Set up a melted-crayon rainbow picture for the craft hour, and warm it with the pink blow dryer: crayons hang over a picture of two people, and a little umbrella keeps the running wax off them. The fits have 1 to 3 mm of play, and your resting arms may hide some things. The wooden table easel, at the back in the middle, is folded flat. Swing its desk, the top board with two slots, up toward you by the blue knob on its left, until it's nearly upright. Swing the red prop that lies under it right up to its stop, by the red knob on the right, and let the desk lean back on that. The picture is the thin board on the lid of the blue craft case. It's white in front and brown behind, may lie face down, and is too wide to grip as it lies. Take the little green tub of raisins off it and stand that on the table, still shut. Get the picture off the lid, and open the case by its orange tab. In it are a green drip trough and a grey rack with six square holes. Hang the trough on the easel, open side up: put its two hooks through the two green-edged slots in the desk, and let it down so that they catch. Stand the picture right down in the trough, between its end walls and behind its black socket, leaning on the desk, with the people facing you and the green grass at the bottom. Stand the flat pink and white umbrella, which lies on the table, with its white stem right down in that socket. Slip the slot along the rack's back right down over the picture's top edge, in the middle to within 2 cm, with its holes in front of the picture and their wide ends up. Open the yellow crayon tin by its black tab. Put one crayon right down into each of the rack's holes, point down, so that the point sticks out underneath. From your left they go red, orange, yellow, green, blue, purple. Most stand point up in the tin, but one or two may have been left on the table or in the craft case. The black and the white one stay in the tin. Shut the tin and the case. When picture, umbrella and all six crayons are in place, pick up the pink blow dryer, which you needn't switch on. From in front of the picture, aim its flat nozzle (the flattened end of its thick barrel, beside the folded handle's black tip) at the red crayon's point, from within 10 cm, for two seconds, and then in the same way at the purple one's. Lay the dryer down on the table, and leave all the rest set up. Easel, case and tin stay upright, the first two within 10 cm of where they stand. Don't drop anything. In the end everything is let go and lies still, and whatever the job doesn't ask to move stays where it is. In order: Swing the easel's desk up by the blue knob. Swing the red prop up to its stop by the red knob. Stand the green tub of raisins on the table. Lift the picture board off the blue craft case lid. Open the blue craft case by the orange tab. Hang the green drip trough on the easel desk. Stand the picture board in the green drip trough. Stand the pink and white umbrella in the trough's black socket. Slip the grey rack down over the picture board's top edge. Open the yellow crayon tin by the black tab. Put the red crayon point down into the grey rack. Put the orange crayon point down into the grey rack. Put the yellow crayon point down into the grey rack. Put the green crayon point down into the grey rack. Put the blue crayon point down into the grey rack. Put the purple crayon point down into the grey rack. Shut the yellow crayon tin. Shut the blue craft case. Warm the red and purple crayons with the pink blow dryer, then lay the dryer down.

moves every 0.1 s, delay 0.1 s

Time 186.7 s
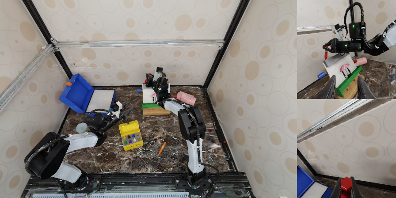C550 R493649432456497590582538542013 L473651370575481564566516427035

R496517496496499498490
R496516497495499498490
R496516499492498495490
R496517501489496492490
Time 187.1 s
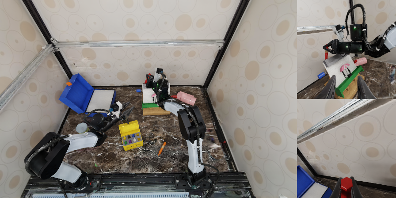C550 R493650431456495589582538543013 L473651370575481564566516427035

R494517502486495489490
R493518502484493487490
R492520501482492486490
R492521500482492486490
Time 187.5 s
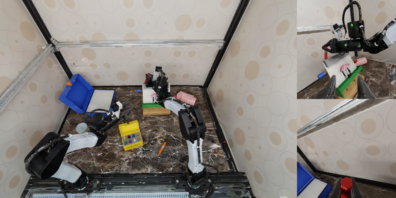C550 R491650432453505588583535543013 L473651370575481564566516427035

R494520500482492487490
R495515500484492488490
R495514501485492488490
R494514500485492488490
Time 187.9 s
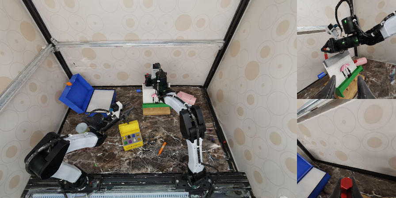C550 R490653433450520584585532543013 L473651370575481564566516427035

R494515499485492488490
R494515498485492489490
R494516498485492489490
R495516497484492489490
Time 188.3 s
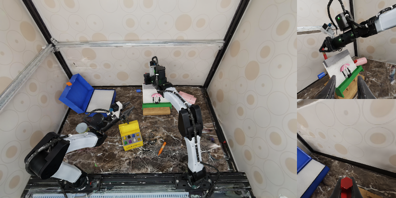C550 R488653435448533578585527545013 L473651370575481564566516427035

R497515496487494491490
R499514494490495494490
R500513494493497497490
R500510495495497498490
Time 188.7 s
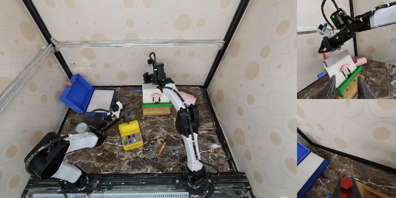C550 R487656435448545572585525546013 L473651370575481564566516427035

R500504496497498499490
R500503497497498500490
R500501498
hold
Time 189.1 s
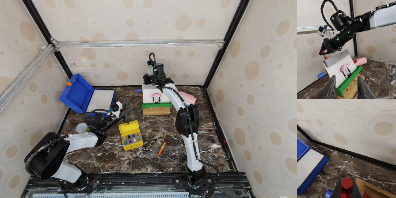C550 R487658434447547571585525547013 L473651370575481564566516427035

R500497499
R500497500
R500497500
R500497500
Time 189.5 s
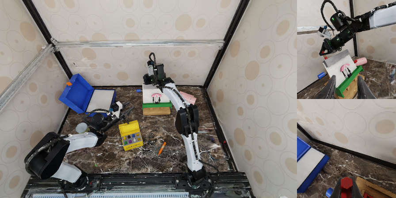C550 R487658434447548570584526547013 L473651370575481564566516427035

R500497500
R500497500
R500497500
R500497500
R500499499
R499501498
R499504496
R499506495
R499505494
R499505494
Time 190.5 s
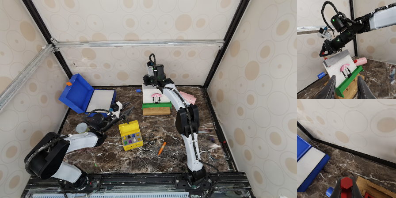C550 R486660433445548569584527548013 L473651370575481564566516427035

R499504494
R500502496
R500501497500501499514
R501501497500501499511
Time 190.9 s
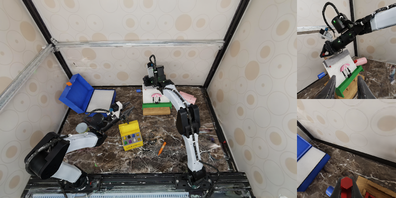C550 R486660433445547569583527548013 L473651370575481564566516427035

R500501497500501499509
R500501497
R500498498
R501497498
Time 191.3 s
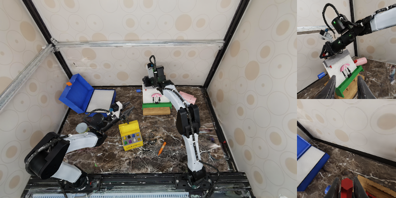C550 R487662433446548569584527548024 L473651370575481564566516427035

R500497497
R500497497
R507491489
R515486481
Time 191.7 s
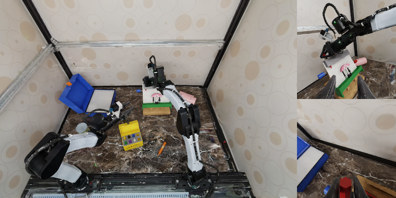C550 R487662432447548570584526547024 L473651370575481564566516427035

R520486471498501500500
R522486466496503502500
R519496465491505503500
R516508465486508504500
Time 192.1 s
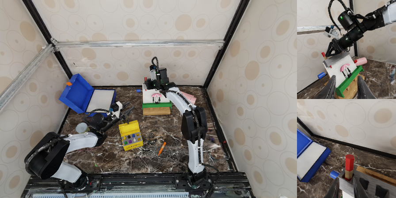C550 R492659422447551568585527545024 L473651370575481564566516427035

R512515473486508503500
R511524471483510503500
R511527468481511503500
R509523469483510502500
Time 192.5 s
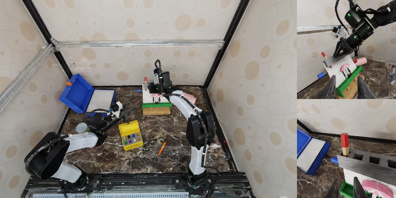C550 R496662412452558566588534534024 L473651370575481564566516427035

R509519467483510502500
R510519466483512502500
R510520468484511502500
R510523466483512501500
